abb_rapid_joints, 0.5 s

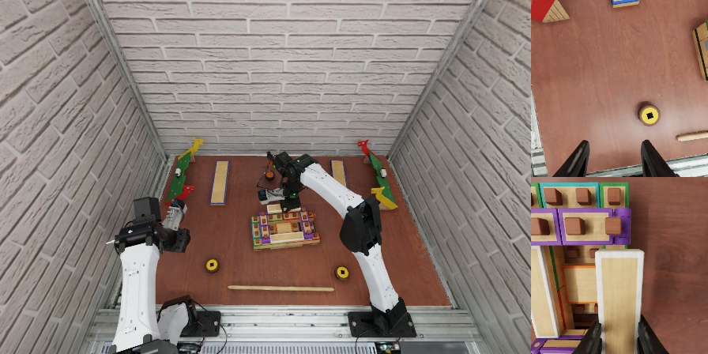R joints 35 133 128 -79 -8 -60, 375 -9 114, -1 18 -98, 99 10 1, 31. L joints 16 56 55 -67 11 25, 210 334 186, 41 -7 -91, -17 -98 0, 45. Camera -118 65 903, 63 0 -78, 0 -100 0
T_ROB_R: MoveAbsJ [35.4,133.4,128.2,-78.6,-8.2,-60.2], vmax, fine, tool0;
T_ROB_R: g_MoveTo 30.9;
T_ROB_L: MoveAbsJ [16.3,55.6,55.5,-66.9,10.7,24.5], vmax, fine, tool0;
T_ROB_L: g_MoveTo 44.6;

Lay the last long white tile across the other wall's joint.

T_ROB_R: MoveAbsJ [35.5,132.3,124.4,-76.3,-8.2,-60.0], vmax, fine, tool0;
T_ROB_R: g_MoveTo 0.0;
T_ROB_L: MoveAbsJ [16.3,55.5,55.5,-66.8,10.7,24.4], vmax, fine, tool0;
T_ROB_L: g_MoveTo 44.9;
